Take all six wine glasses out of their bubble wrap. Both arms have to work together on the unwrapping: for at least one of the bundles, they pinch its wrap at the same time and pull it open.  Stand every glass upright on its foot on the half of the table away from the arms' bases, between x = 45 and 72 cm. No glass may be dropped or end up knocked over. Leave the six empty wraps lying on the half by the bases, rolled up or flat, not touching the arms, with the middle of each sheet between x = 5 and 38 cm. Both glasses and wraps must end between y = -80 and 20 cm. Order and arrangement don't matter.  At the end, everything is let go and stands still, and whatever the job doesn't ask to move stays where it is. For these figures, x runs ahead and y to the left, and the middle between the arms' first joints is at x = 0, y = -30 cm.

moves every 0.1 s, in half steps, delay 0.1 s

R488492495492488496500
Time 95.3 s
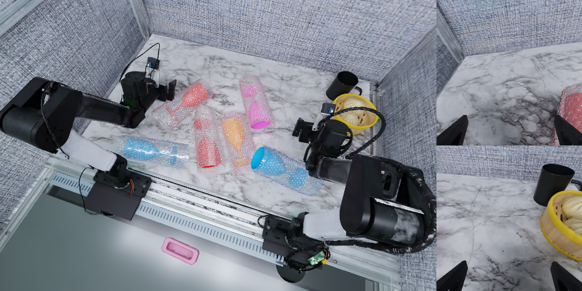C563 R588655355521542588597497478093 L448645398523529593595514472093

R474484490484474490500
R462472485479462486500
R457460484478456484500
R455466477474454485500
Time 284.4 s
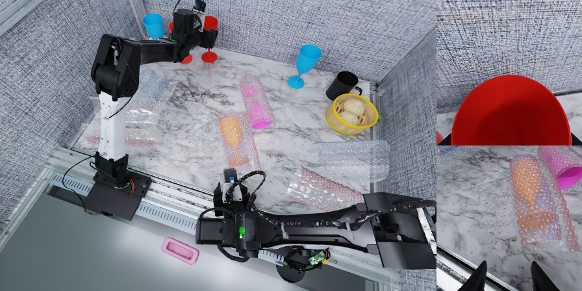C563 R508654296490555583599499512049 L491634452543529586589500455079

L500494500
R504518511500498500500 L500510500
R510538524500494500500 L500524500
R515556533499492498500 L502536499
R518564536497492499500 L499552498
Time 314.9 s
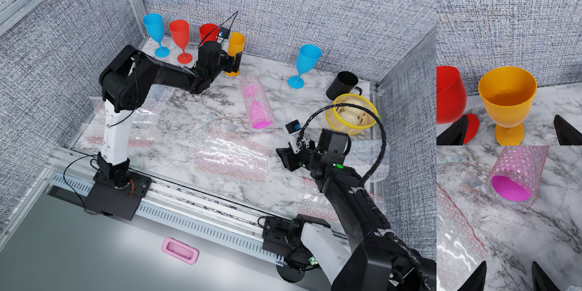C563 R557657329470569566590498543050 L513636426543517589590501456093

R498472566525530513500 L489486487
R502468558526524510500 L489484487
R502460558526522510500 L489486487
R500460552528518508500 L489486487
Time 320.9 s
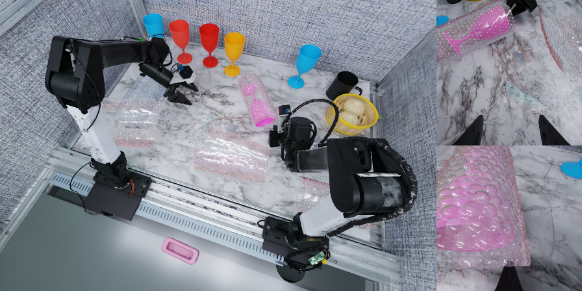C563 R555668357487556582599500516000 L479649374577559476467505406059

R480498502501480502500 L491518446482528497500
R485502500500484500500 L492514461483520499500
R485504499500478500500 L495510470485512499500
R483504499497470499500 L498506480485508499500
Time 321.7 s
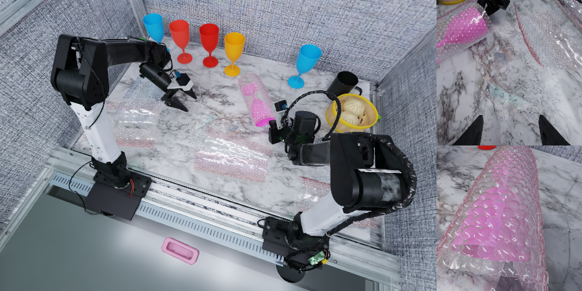C563 R551666360469554578593500537000 L477651368573559466455504411059

R476512485496452499500 L500508487485502499500
R476508485496452501500 L500508487483502499500
R477510482496452501500 L500508487483502499500
R479510480494452502500 L501506489485500499500
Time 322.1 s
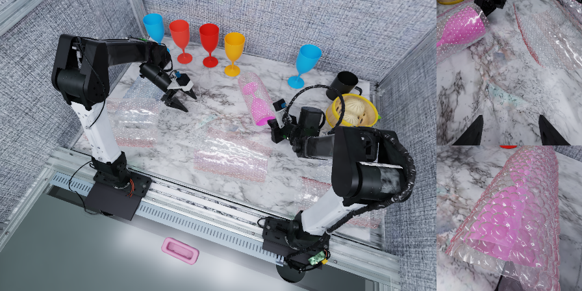C563 R549666361455554571584499555000 L477652368573559464454503411059

R478510478495450504500 L503502489489500497500
R479510475493450504500 L501500491489500497500
R481512473493450504500 L501500491489500497500
R481512468493452504500 L503500491489500497500
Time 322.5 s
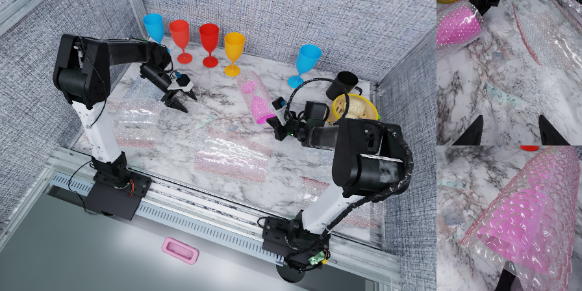C563 R548666362442555561571497570000 L477652368572559464454502411059

R481512466491452505500 L503500491489500497500
R482510464492452507500 L501500491489500497500
R484508463490464507500 L501500491489500497500
R485508461490476509500 L501500491489500497500
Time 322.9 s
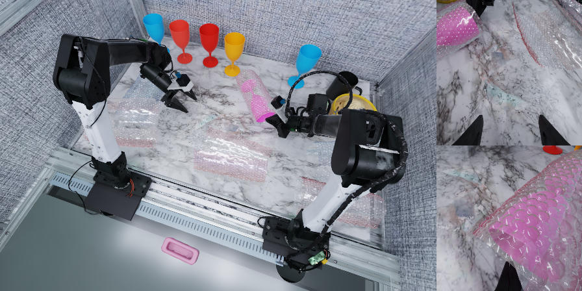C563 R547667362432556548555496583000 L477652368572559464454502411059

R485508461489486510500 L503500491489500497500
R488506468490490509500 L501500491489500497500
R490504476490494509500 L502500493491500497500
R491504478493494511500 L502500493491500497500
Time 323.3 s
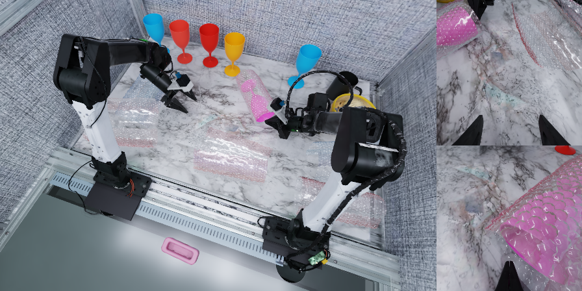C563 R546667360430556543550497587000 L477652367572559463454501411059

R491502480493496511500 L503498495491500497500
R492502482493496511500 L503500495491500497500
R492504482492496509500 L503498495491498497500
R492504482492496509500 L504498494492498496500
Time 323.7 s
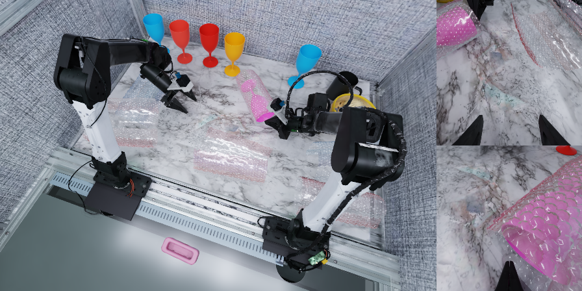C563 R546667360429556543550497587000 L477652367572558463453501412059

R492504482492496509500 L504498494492498496500
R492504482492496509500 L503498495493498498500
R492504482492496509500 L503498495492498496500
R494504483492498509500 L503498495492498496500
R496502489494498506500 L504498494492498496500
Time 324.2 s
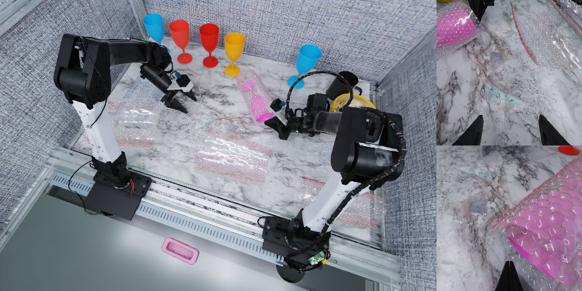C563 R546667359428556541549499587000 L477652367572558463453501412059

R499500492 L504498494492498496500
R498500494 L503498495493498498500
L503498495492498496500
L504498494492498496500
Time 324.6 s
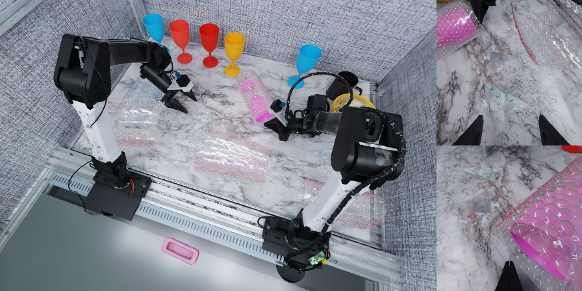C563 R545668357427555539548501588000 L477652367572558463453501412059

L504498494492498496500
L503498495492498496500
L503498495492498496500
L504498494492498496500
L503498495493498498500
L503498495493498498500
R523482499497516499514 L503498495492498496500
R546466498495534497505 L503498495492498496500
R557458494497548497518 L503498495492498496500
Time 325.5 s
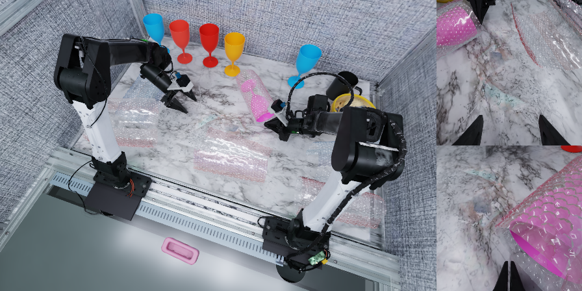C563 R546667357427555540550503586005 L477652367572558463453501412059

R557452494501556496514 L504498494492498496500
R552456500503558495533 L504498494492498496500
R552462504503562495522 L503498495493498498500
R553464508504564494519 L503498495493498498500
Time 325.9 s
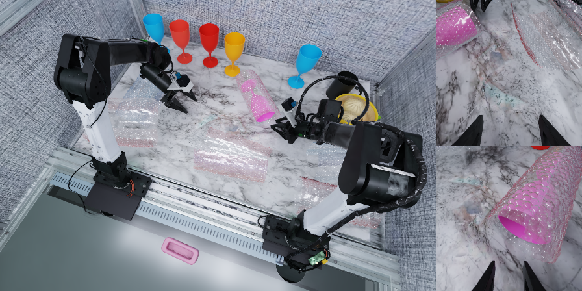C563 R553661355438556555569505572036 L477652367572558463453501412059

R555464508506566494508 L503498495492498496500
R552464513506568494505 L503498495492500496500
R549462516509568495500 L503498495493500498500
R539470517509552495500 L503498495493498498500
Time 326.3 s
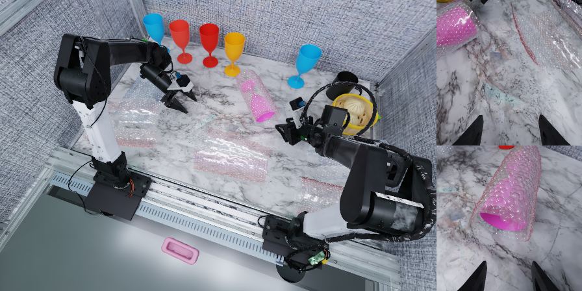C563 R559658354457557569586505550049 L477652367572558462453501412059

R526476517509534495500 L503498497493498498500
R521484514509522495500 L503498497493498498500
R514486510509514495500 L503498497492498496500
R509486508509510495500 L503498497492498496500
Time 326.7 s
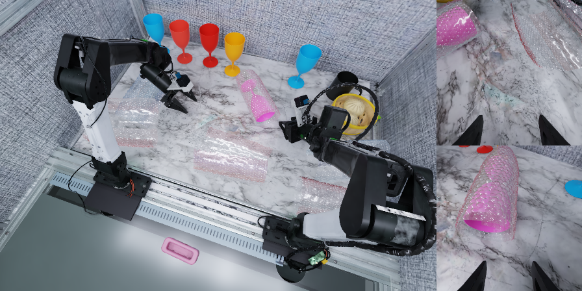C563 R563656355467557575593504537049 L477652367572558462453501412059

R506488504506508494500 L503498497493498498500
R506488504506508494500 L505498496493498498500
R506488504506508494500 L505498496493498498500
R505488503506506494500 L503498497492498496500
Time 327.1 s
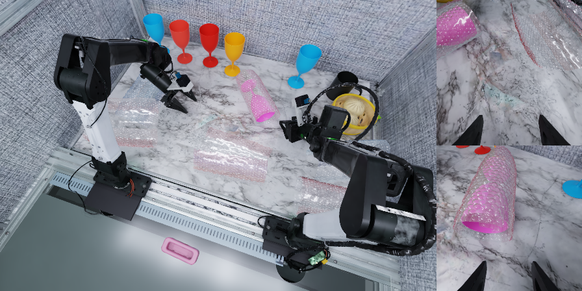C563 R563656356468557576593504536049 L477652367572558462453501412059

R505488503506506494500 L503498497492498496500
R503488503507506496500 L503498497493500498500
R503488503507506496500 L503498497493498498500
R503488503507506496500 L503498497493498498500
R503488503506506494500 L503498497493498498500
R503488503506506494500 L503498497492500496500
R505488503507506496500 L503498497492500496500
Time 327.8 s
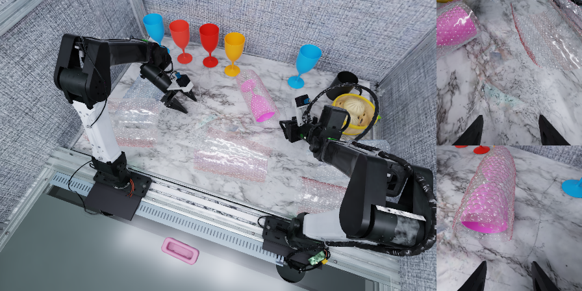C563 R563656356469557576594504535049 L477652367572558462453500412059

R505488503507504496500 L503498497493498498500
R505488503507504496500 L503498497495498497500
R505488503507504496500 L504498499495498497500
R505488503507504496500 L504498499494498496500
R506488504507504496500 L504498499494498496500
R506488504507504496500 L503498497495498497500
R506488504507504496500 L505498496495498497500
R505488503507504496500 L504498499494498496500
R505488503507504496500 L504498499494498496500
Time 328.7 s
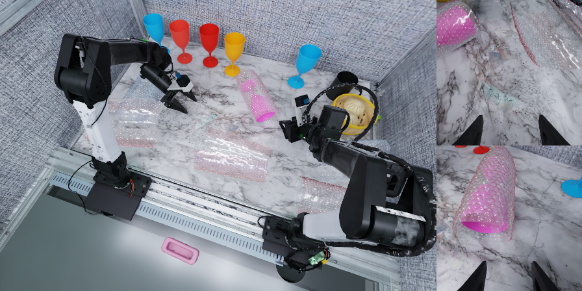C563 R563656356469557576594504535049 L477653367572558462453500412059

R503488503507504496500 L503498497495498497500
R503490503505504496500 L506496498495498497500
R503492503505504496500 L506498498494498496500
R503492501 L504498499494498496500
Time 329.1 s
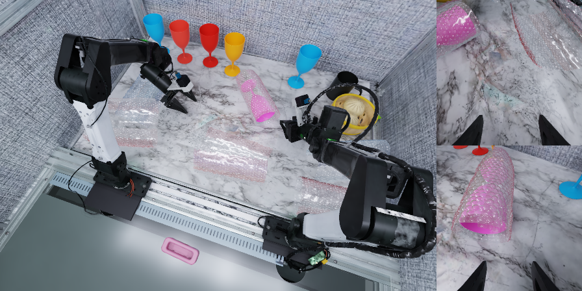C563 R563655356470557577594503534049 L477653367572558462453500412059

R501492502 L504498499495498497500
R501492502 L503498497495498497500
R497510518505506496500 L504496499495498497500
R491528532507508496500 L504498499495498497500
R488542542507510496500 L503498497495498497500
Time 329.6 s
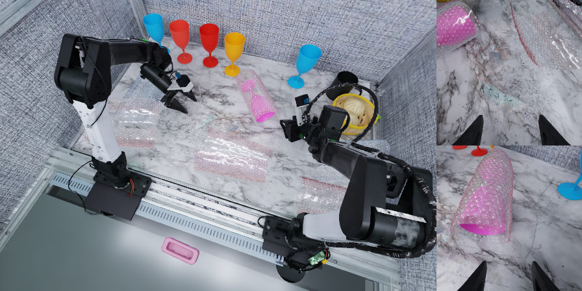C563 R563656357471556578594501534049 L477653367572558462453500412059

R490550541505510496500 L504498499495498497500
R500526532507510496500 L504498499494498496500
R500512534508508498500 L504498499494498496500
R498506534506506498500 L504498499495498497500
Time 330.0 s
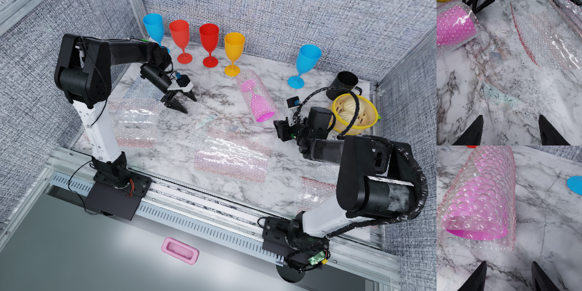C563 R560664361473557578595501532049 L477653367572558462453500412059

R497510530 L505496496495498497500
R497508530 L506496498495498497500
R499502530506502498500 L504498499495498497500
R497502530506502498500 L504498499494498496500
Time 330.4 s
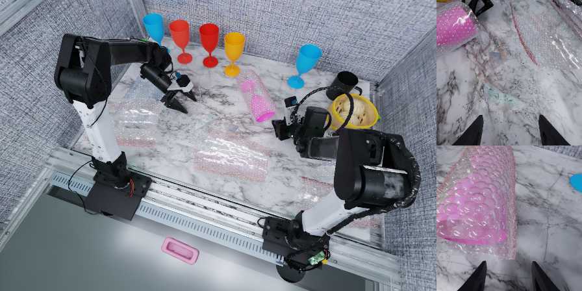C563 R559666363473557578595502531049 L477653367572558462453500412059

R497502530 L504498499495498497500
R496500527 L504498499495498497500
R498500526 L503498497494498496500
R498500526 L504498499495498497500
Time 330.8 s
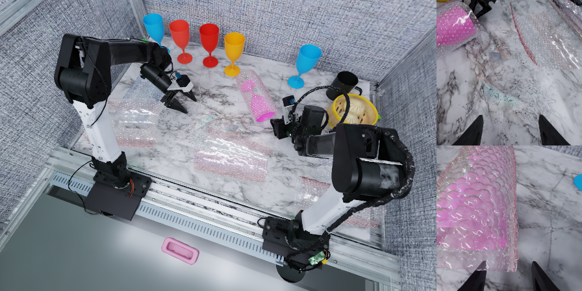C563 R558668365473557577595502532049 L477653367572558462453500412059

R500498525 L504498499495498497500
R500496521 L504496499494498496500
R504494518 L504498499495498497500
R503494516 L503498497495498497500
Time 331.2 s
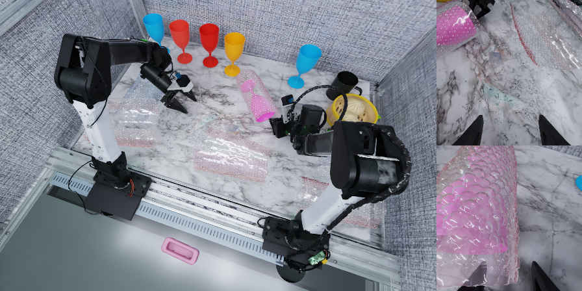C563 R558669367473557578595502532049 L477653367572558462453500412059

R502494514 L503498497494498496500
R502496514 L504498499495498497500
R502496514 L505498496494498496500
R502496514 L504498499495498497500
R502496514 L504498499495498497500
R502496514 L504498499495498497500
R502496512 L503498497495498497500
R502496508 L504498499495498497500
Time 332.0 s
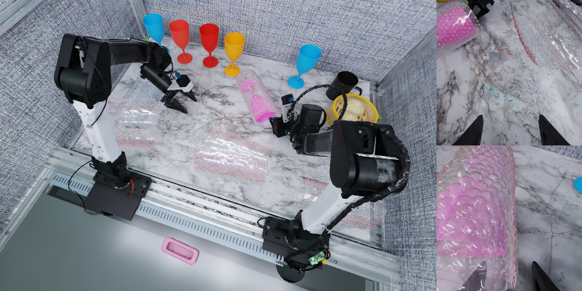C563 R558668368474556578595501531049 L477653367572558462453500412059

R501498504 L504498499495498497500
L504496499495498497500
L503498497495498497500
L504498499495498497500
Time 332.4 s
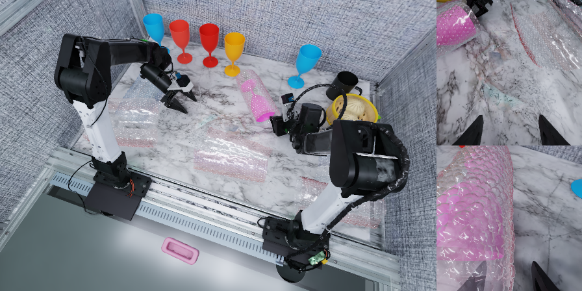C563 R558668369475555579595500531049 L477652367572558462453500412059

L504498499495498497500
L504498499495498497500
L503498497495498497500
L503496497495498497500
L503498497
L503498497
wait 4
R500500500498500501460
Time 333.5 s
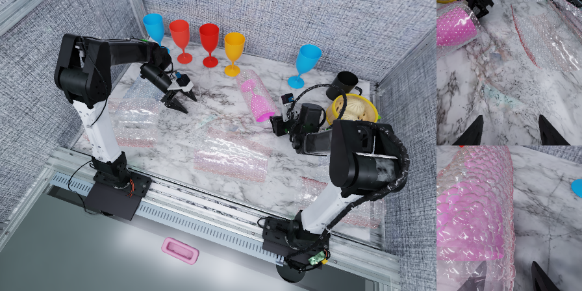C563 R558668369475555579595500531049 L477652367572557462454500411059

R500500500498500501460
R500500500498500501469
R501504496498500501490
R500506494
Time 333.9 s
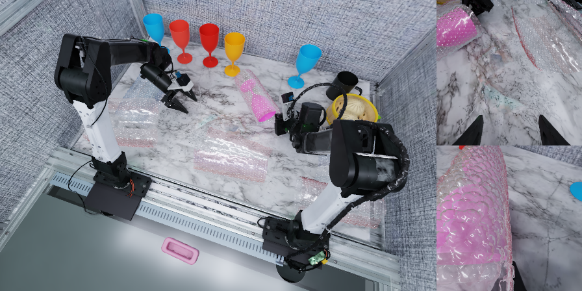C563 R558667369475555580595500531004 L478652367573557462454499411059

R500508494
R500508494
R500508494
R486506482496492501498
R472506471496486501498
R461506462496474501498
R451506453496466501498
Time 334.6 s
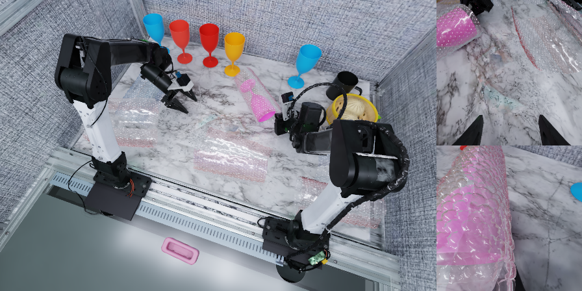C563 R558667369473554580595500532003 L478652367573557462454499411059

R459506457496470501498
R461508456494466502498
R463508457494464500498
R468508460494468500498
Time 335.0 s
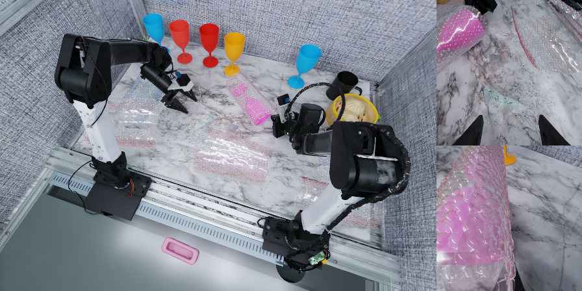C563 R553666366464553576590499544002 L478652367573557461454499411059

R473508462492468501498
R478508463492466502498
R481508466492470502498
R483508466492468502498
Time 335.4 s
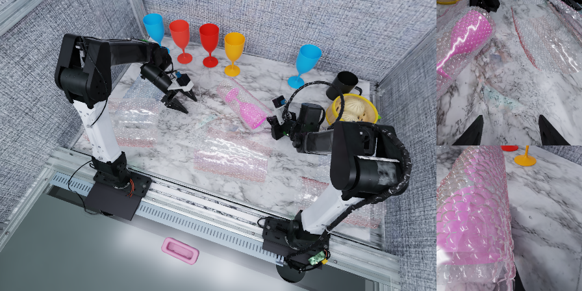C563 R549666364453554570583499556002 L478652367573557461454499411059

R481508468492464502498
R482508470492458502498
R483508472495456504498
R484508469495456504498
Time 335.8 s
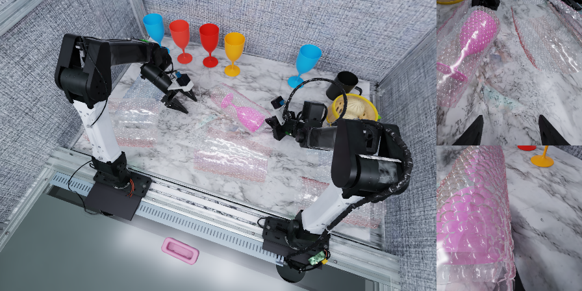C563 R547666362444555562574498568002 L478652367573557461454499411059

R483508466493454504498
R485508465493454504498
R487508466493454504498
R488510464492466507498
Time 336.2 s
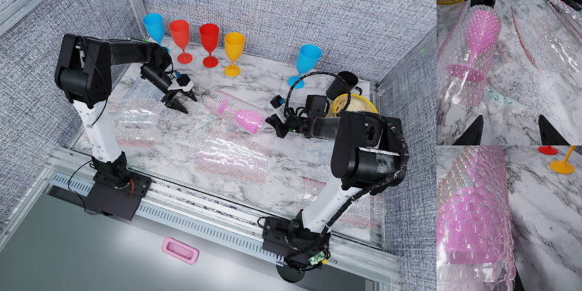C563 R546666363434555551559497581002 L478652366573557461454498411059

R490510461492476507499
R490510461490486507499
R492510467490492507499
R495510472490496507499
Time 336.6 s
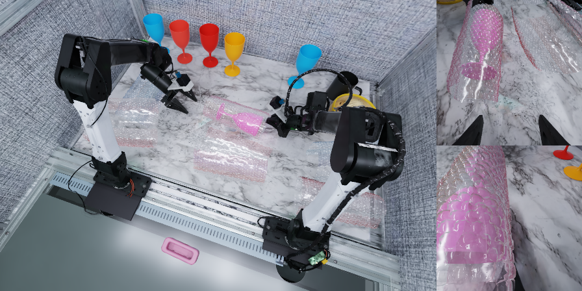C563 R545666361429555544550496587002 L478652366573557461454498411059

R496510474490496507499
R496510474488496508499
R496510474488496508499
R496510476488498508499
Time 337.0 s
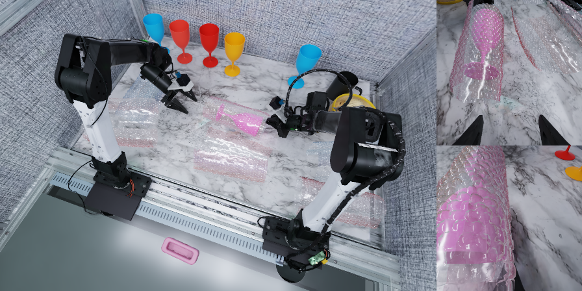C563 R545666361428555543549496587002 L478652366573557461454498411059

R496510476490498507499
R496508476490498507499
R496508476490498507499
R496510476490498507499
R497510478490498507499
R497510478490498507499
R496510476490498507499
R497508478490498507499
R496510476490498507499
R497510478490498507499
R497510478490498507499
R497510478490498507499
R497510478490498507499
R499510477490498507499
R497510478489498506499
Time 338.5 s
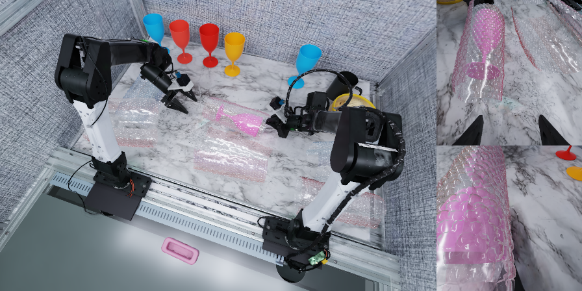C563 R545666360428554542549497587002 L478652366573557461454498411059

R498508482491500505499
R497508484492500502499
R498508486492500502499
R498508486492500502499
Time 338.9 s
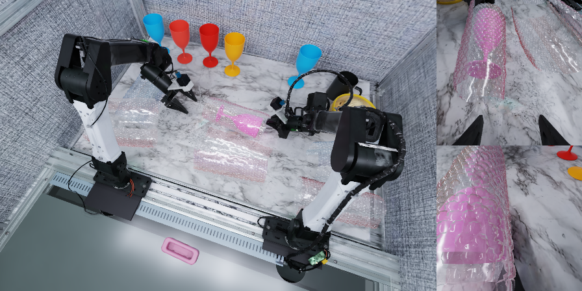C563 R545666360427554542548498587002 L478652366573557461454498411059

R498508486492500502499 L511518496499500498500
R498508486492500502499 L522536491499498498500
R498508486492500502499 L532552490499496496500
R498508486494500502499 L539554496503492495500
R500508487 L542542506506492492500
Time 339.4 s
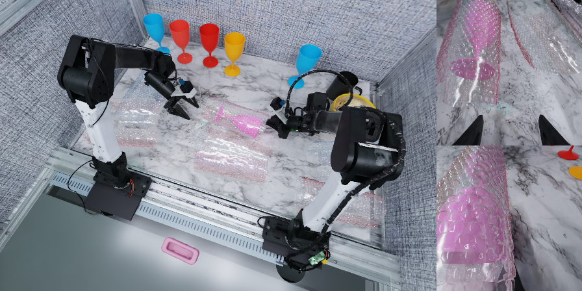C563 R545666359426554541548499588002 L480658362572556459453494412059

R501508489 L543528509508492491500
R501508491 L535512516508492491500
R501508491 L532508515508494491500
R501508491 L530506514506494492500
